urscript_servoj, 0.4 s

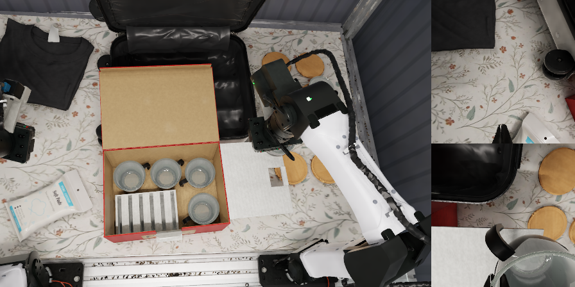R joints 25 88 85 -79 5 15, 272 -200 196, 16 -2 -99, 14 -99 4, 6. L joints 7 66 56 -48 12 19, 292 306 182, 54 -15 -83, -26 -97 1, 0. Camera 1 7 886, 35 -13 -93, -4 -99 12
servoj([0.4286, 1.5365, 1.4773, -1.3748, 0.0862, 0.2658]) # right
rq_move(238) # right
servoj([0.1214, 1.1519, 0.9720, -0.8380, 0.2159, 0.3264]) # left
rq_move(255) # left

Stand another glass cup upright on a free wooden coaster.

servoj([0.2063, 1.6188, 1.5573, -1.3209, 0.0207, 0.0523]) # right
rq_move(255) # right
